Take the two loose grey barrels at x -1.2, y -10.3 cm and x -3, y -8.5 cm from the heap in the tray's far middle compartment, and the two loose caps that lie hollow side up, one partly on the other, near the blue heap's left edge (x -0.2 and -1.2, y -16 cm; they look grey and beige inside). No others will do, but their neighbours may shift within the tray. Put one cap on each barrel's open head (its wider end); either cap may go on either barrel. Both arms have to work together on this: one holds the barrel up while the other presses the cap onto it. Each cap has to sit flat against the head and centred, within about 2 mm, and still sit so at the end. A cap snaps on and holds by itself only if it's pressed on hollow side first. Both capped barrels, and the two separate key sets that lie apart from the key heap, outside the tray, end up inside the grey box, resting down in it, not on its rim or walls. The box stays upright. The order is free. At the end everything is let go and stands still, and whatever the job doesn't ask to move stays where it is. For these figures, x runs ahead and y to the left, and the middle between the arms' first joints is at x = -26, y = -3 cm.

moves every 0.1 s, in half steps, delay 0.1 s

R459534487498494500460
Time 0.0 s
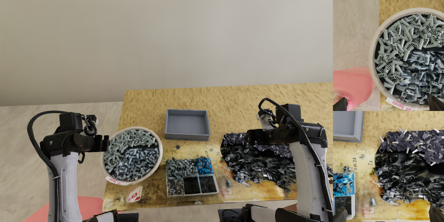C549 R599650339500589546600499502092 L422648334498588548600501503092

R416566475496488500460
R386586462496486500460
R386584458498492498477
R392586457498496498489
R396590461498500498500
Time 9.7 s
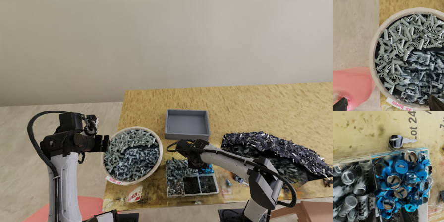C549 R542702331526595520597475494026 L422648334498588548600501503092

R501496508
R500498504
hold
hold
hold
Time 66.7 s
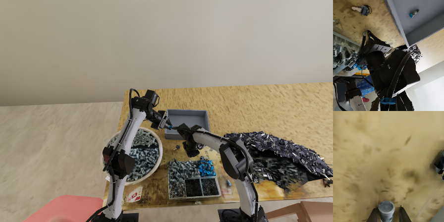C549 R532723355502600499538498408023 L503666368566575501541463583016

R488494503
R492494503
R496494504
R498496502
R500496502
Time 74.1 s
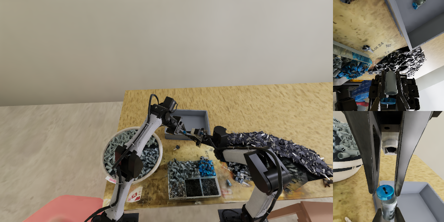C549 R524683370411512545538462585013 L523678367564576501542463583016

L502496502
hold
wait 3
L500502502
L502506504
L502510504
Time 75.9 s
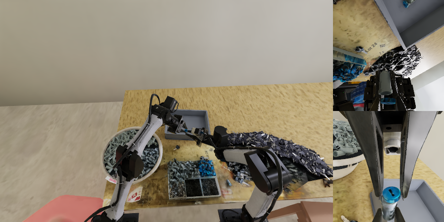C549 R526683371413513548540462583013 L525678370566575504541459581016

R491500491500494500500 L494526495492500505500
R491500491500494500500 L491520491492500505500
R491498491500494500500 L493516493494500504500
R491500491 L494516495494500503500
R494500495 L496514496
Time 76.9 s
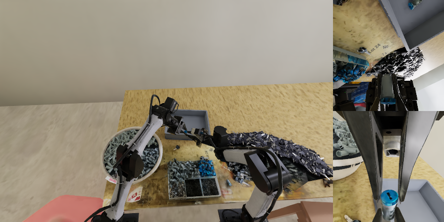C549 R525684370412514546538464585013 L524679369565576502542461582016

R498494500 L496504498
R500494504 L498496500
R500494504
R500496504
R500494504
R500496504
R500494502
R500496502
R500496502
R500496502 L500498500502500500514
R500496502 L500498500502500500509
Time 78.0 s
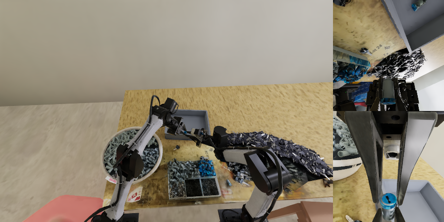C549 R524683369411513544537462585013 L524681369565576502542462583021

R502500504 L500496498
R511502509 L500492498
R511502509 L500492498
R511502509 L500492500
R509502509 L500492498
R509502507 L483462493
R509502507 L467434487
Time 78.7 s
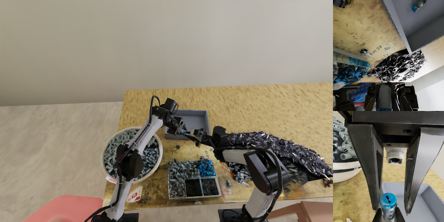C549 R523683369411512543536462585013 L524682368564577501542464583026

R512518517490506501500 L442418485
R521534534484514499500 L425410486511502493500
R523544552450528498500 L392432483509502493500
R519558563415538497500 L375460475505502494500
R516552571404550500500 L371484469503504494500
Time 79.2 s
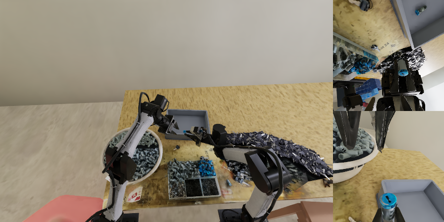C549 R525687374415528545543486589013 L503671363562578502541465585026

R515534577408556500500 L375494469503506494500
R517536579407562498500 L422490479505508492500
R513544577407564494500 L467486489507510491500
R510554573411568490500 L499486494505510492500
R508556572415570487500 L507490493501508492500
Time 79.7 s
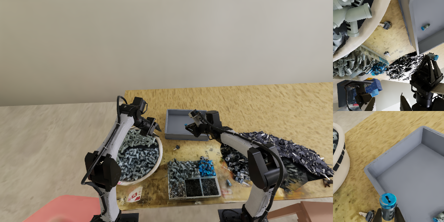C549 R527689386433559545570529565013 L489671361563578503541464584026

R508560570422572483500 L507490493501506492500
R508566570426574478500 L506490496501504494500
R506584566442564479500 L506492496
R503598562458552482500 L504494496
R502628546473534486500 L502494498
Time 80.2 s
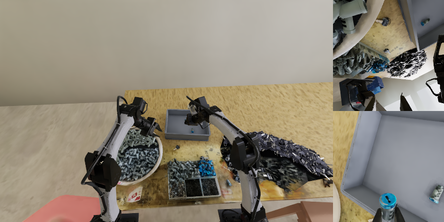C549 R528696398457584533590539517013 L490670360565576502542462582026

R497650534483522489500 L500496498
R497640516489512491500
R500624500489506493500
R503598486487504491500
R502580482485502491500
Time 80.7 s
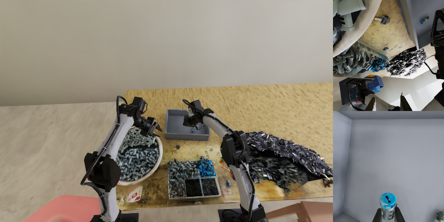C549 R527710404461585535592538509013 L490669360565576502542461582026

R502570482487502491500
R502568482487502493500
R502568482487502493500
R502568482487502493500
R501558484489502493500
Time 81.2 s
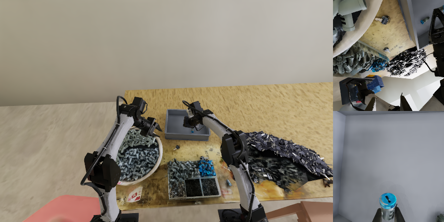C549 R528714403462586533592538508013 L490670360565576502542461582026

R501538490494502495500
R502512498
R502498504
R502496504
R500494502
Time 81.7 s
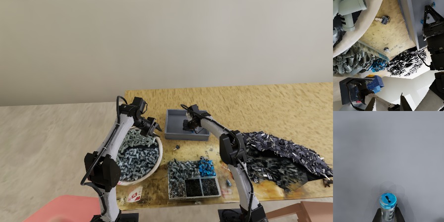C549 R528720402465588530593535506013 L490670360565576502542461582026

R500496502
R500496502
R500496502
R500496502
R500496502
R500496502
R500496502
R500496502500500500514 L482494500506504505500
R500496502500500500514 L464488499515508509500
R505448494500500500508 L454482500525512514500
R511402483 L442474505533512515500
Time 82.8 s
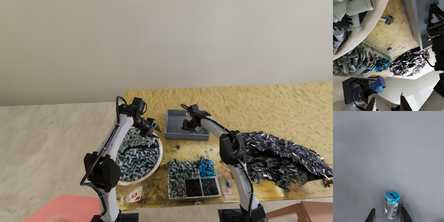C549 R528719401465589529594535506026 L487669359563578503546460580026

R502372476500508502495 L438478503534512517500
R490346477504516504495 L438484501532514517500
R466362457494542501500 L438490501530514520500
R444396433484566497500 L440490503528516520500
R430436412477584492500 L440488503530516520500
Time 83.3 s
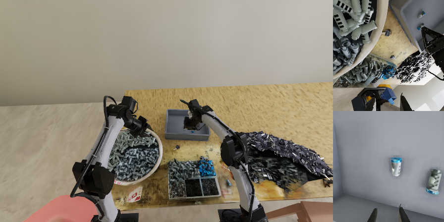C549 R526704391473594521595530487022 L476664357556582513555451568026

R432460405479596488500 L438488503530516520500
R440464413491606485500 L438486503530514520500
R449470418499610484500 L438484503532514521500
R457488425506610481500 L456492506523512516500
R460504433514608481500 L475498508515508511500
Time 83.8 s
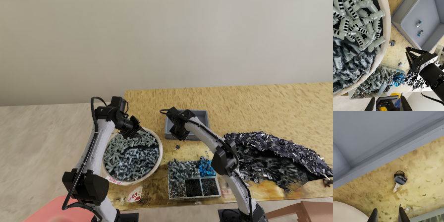C549 R511698367497599516576513436022 L466660356549584523565447554026

R479556464511580483500 L487504511507506507500
R497598490505552486500 L491506511504502504500
R519610510501530488500 L491506511
R534608517499518488500 L491506511
R531570511499510490500 L493504509
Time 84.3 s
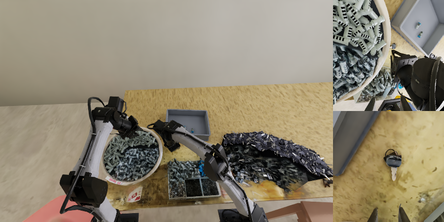C549 R505713362509598519553512416022 L464660357549584525567446551026

R529536506497506490500 L497504506
R521516506499504492500 L498502504
R516512505499504494500 L498502504
R514512505499502494500
R514512505499502494500
R514512505
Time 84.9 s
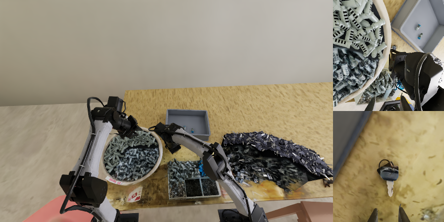C549 R507716363512598519552510415022 L464660357548584526567446551026

R510508503
R506504501
R502504498
R500504498
hold
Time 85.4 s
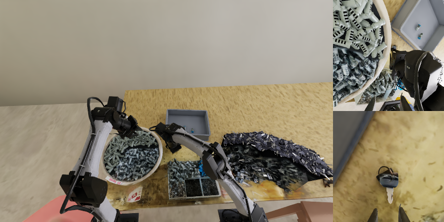C549 R508717364513597519551510415022 L464660357548584525567446551026

hold
hold
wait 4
R502508502
R504516504
R504518504
